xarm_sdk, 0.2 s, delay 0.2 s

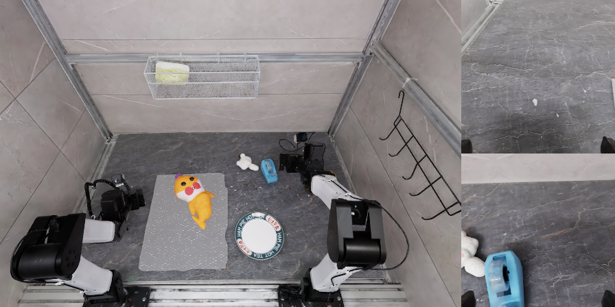R 468 -300 152, 82 12 -57, 8 -99 -10, 93. L 362 359 64, 84 23 -48, 24 -97 -5, 94. Camera -125 -56 881, 65 0 -76, 0 -100 0
right.set_servo_cartesian([467.7, -300.4, 151.6, -170.5, -55.0, -3.5])
right.set_gripper_position(836)
left.set_servo_cartesian([361.8, 359.1, 63.8, -174.7, -60.9, 9.1])
left.set_gripper_position(850)

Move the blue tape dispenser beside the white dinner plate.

right.set_servo_cartesian([456.2, -275.5, 117.3, -153.5, -27.0, 3.7])
right.set_gripper_position(776)
